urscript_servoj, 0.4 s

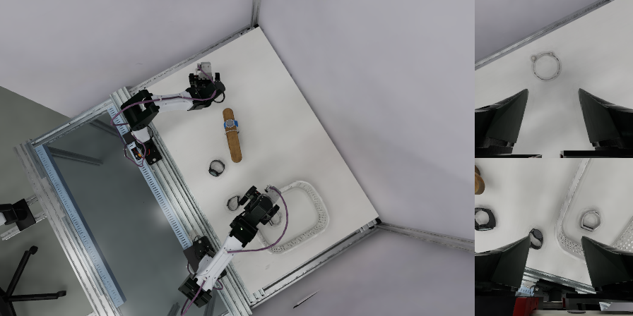R joints 20 80 70 -46 0 0, 310 -191 183, 53 20 -83, 35 -94 0, 85. L joints -1 104 58 -9 -50 -45, 396 412 73, 39 76 -52, 88 -47 -2, 84. Camera 246 -106 1397, 7 10 -99, 86 -51 1
servoj([0.3471, 1.3900, 1.2139, -0.8029, -0.0063, 0.0010]) # right
rq_move(0) # right
servoj([-0.0224, 1.8136, 1.0073, -0.1522, -0.8751, -0.7899]) # left
rq_move(2) # left

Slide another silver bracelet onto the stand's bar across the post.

servoj([0.3484, 1.3960, 1.2099, -0.8001, -0.0100, 0.0005]) # right
rq_move(1) # right
servoj([0.0088, 1.9208, 0.9397, 0.2065, -1.0575, -0.6820]) # left
rq_move(0) # left
